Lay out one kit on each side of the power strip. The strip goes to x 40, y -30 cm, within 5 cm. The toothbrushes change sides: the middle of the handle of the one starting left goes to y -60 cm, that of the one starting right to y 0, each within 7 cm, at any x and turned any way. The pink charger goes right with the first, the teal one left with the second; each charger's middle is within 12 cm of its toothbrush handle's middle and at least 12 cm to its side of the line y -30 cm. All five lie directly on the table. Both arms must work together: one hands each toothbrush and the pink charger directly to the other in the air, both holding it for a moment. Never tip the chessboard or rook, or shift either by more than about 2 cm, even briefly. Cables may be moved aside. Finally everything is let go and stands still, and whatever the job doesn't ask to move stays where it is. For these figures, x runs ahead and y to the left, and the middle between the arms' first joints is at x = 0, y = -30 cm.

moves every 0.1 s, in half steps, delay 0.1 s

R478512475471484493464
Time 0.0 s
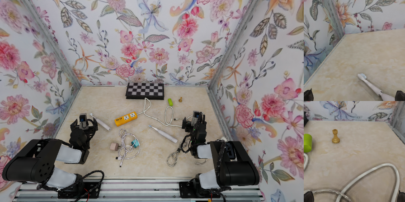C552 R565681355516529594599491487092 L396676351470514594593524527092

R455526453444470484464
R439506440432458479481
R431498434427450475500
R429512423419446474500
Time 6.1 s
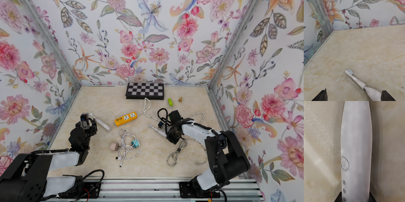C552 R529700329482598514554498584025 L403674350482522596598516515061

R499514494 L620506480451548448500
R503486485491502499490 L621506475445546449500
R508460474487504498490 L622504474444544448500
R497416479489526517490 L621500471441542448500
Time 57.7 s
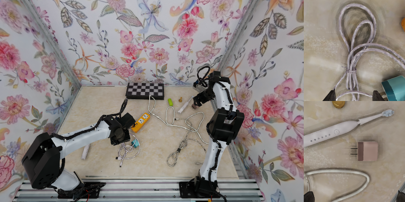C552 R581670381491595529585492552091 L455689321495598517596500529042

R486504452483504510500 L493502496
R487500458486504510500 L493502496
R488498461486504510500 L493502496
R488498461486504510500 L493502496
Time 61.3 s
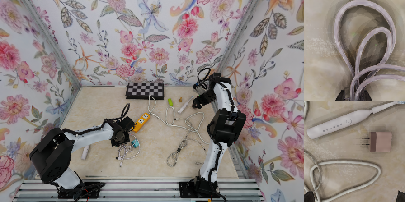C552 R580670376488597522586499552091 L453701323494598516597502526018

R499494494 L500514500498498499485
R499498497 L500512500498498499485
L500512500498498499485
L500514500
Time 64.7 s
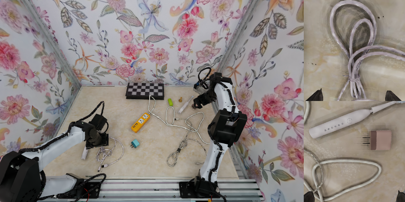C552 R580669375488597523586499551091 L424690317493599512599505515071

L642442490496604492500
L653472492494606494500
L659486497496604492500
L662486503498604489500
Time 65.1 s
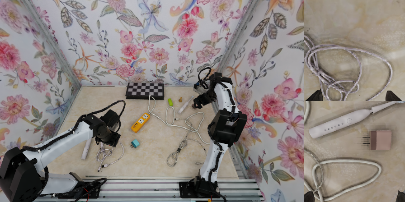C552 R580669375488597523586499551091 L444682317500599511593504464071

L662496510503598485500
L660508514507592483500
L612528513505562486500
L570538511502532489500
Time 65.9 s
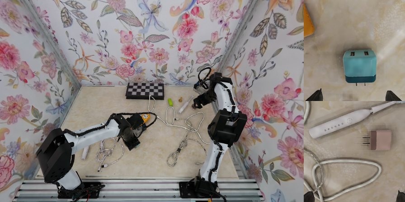C552 R580669375487597523586499551091 L469689318506600507559502420071

L521494502501502491500
L521494502501502491500
L519494501501502491500
L520494499500502490500
L520494499500502490500
L520494499500502490500
L519494501501502491500
L519494501501502491500
L517494500500502493500
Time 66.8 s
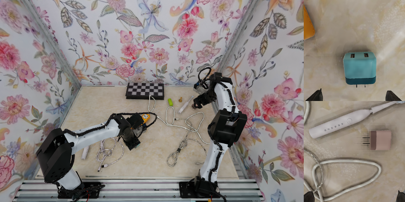C552 R580669375488597523586499551091 L469689319507599508559502419071

L516494498500502493500
L516494498500502493500
L516494498500502493500
L516494498500502493500
L516494498500502493500
L513494499499502494500
L510496500
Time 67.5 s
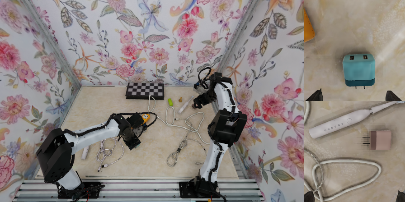C552 R580669375488597523586499551091 L470689319508599508559502419071

L506496502
L506496502
L506496502
L506496502
L505496503
L519518508503492495500
L532540514506484494500
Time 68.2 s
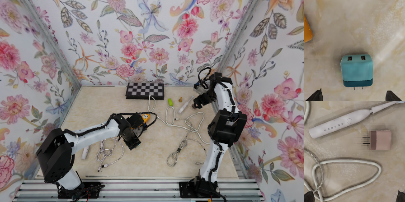C552 R580669375488597523586499551091 L471689319509599507559501419071

L530556513505484496500
L522566507503488499500
L510556507502492501500
L506546506502494501500
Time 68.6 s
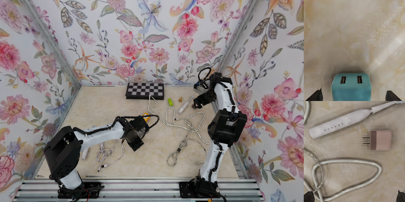C552 R580669375487597523586499551091 L474698320510599508562500422071

L503530507
L501518503
L501510503502496501460
L499510502502498501460
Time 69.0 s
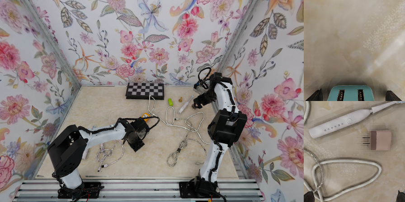C552 R580669375487597523586499551091 L475701320510599509563500422063

L497510501502498501460
L497512498501498503460
L497512498501498503460
L497512498501498503460
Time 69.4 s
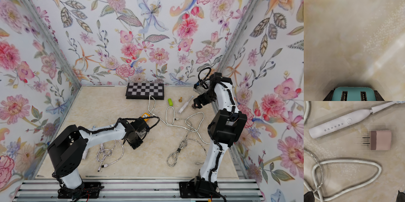C552 R580669375487597523586499551091 L475701321511599510563501422042

L497512498
L497512498
L488484489496498507490
L478456483493496510490
L454416486493490510490
L437378494498484506490
L401384496503482499490
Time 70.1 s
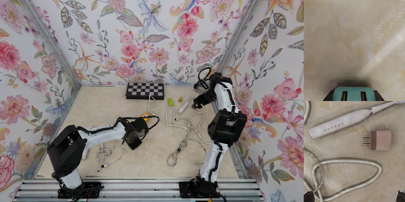C552 R580669375487597523586499551091 L472697318506600505564500423042

L367410497504480498490
L337454484500480500490
L330484470492484504490
L341490467492486502490
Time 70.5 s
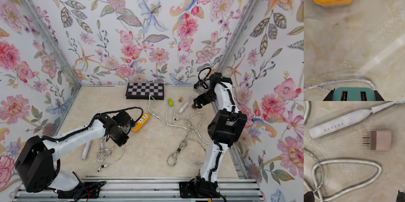C552 R580669375487597523586499551091 L452685318507599509574501432042

L352486472495488497490
L355484475499490494490
L354484474501492496490
L355486475501492496490
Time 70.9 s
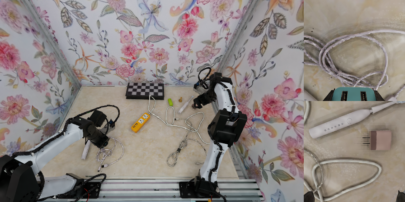C552 R580669375487597523586499551091 L426685316506599508583500444042

L355488475501494496490
L356490480503496495490
L356488485505496496490
L365510493510496500490
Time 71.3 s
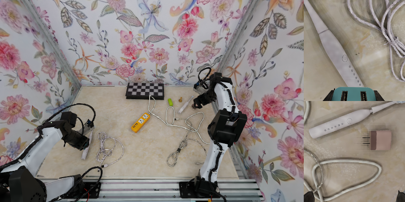C552 R580669375487597523586499551091 L396685313506599510591499459042

L370532504513496502490
L414550512513500502490
L455564513512502501490
L489552512510506500490
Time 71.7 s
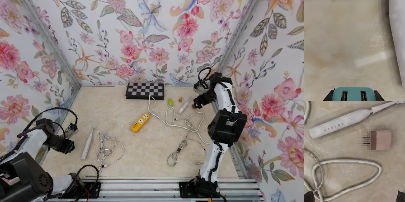C552 R580669375487597523586499551091 L380693311504599511594500466042

L499538512508506498490
L499526512508504498490
L500524510507504497490
L503516507505502496490
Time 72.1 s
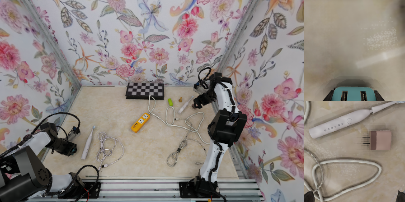C552 R580669375487597523586499551091 L380700310505599511593499464042

L503506507
L504502505504502498523
L504502505504502498523
L503502502502502497521
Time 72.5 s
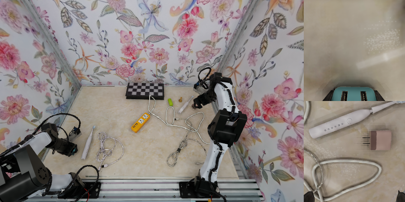C552 R580669375487597523586499551091 L380701311506599512593499463062

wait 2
L501502503
L508480491498502496500
L515458478493502493500
L514416476493502493528
L509376480494500494528
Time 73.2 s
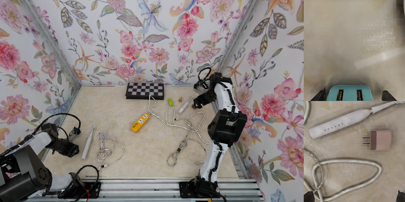C552 R580669375487597523586499551091 L381698309507599509593497462075

L505352486501500496516
L506352480
L509380480498500496500
L507406486497500498500
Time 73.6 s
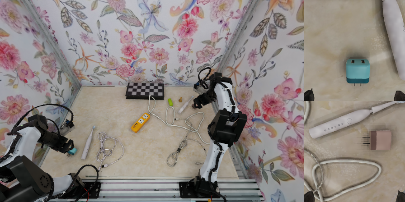C552 R580669375487597523586499551091 L379679312505599513593501462090

L510442485
L511464483
L510478482
L507482486
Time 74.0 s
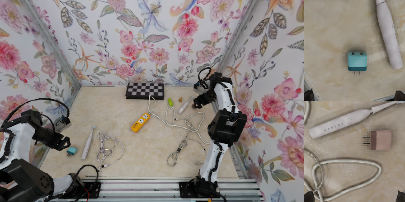C552 R580669375487597523586499551091 L379672311505599512593500462090

L504482491
L504480493
L503480495
L503480495
L502480494
L502480494
L503480495
L503480495
L503480495
L502480494
L502480494
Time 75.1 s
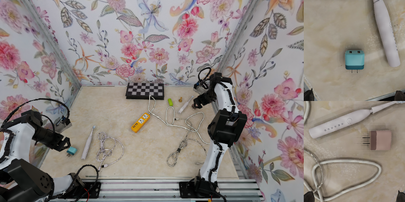C552 R580669375487597523586499551091 L379672311506599511593498462090

L502482497
L502484497
L501484498
L499484497
L501484498
L501484498
L501484498
L499484497
L501484498
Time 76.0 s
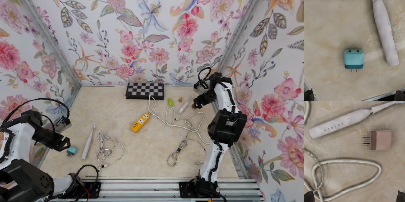C552 R580669375487597523586499551091 L380671310507599511593498462090

L501486498
L501488498
L501488498
L501488498
L501488498
L501488498
L499488497
L501488498
L500490500
